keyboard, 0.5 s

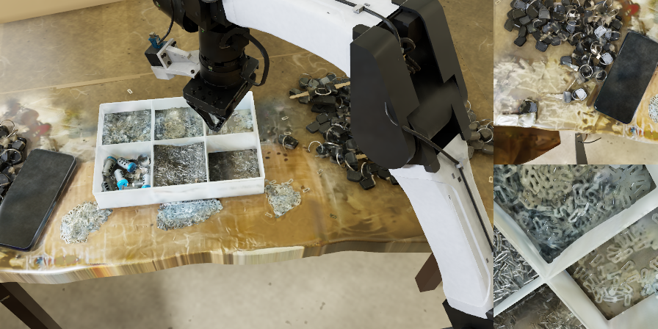R -41 608 498, -5 100 3, 48 0 88, 38. L -425 390 316, -8 89 45, 98 -1 21, 95. Camera 706, 0 83 56, 100 0 0

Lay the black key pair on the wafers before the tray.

R> d61 w33 k1 q14 j1
